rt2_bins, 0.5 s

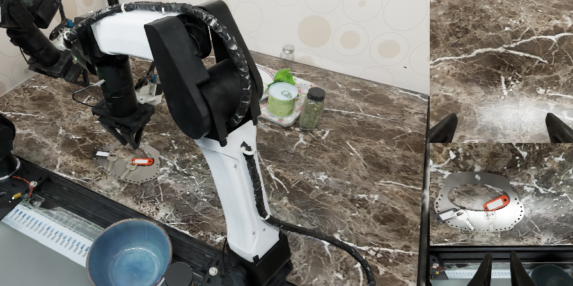R 135 43 104, 0 0 -100, -1 -100 0, 22. L 269 335 86, 41 1 -91, 2 -100 0, 94. Camera -226 -319 592, 63 30 -71, 44 -90 1

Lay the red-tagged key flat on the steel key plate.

0 128 128 128 128 128 128 192 128 128 128 128 128 128 0
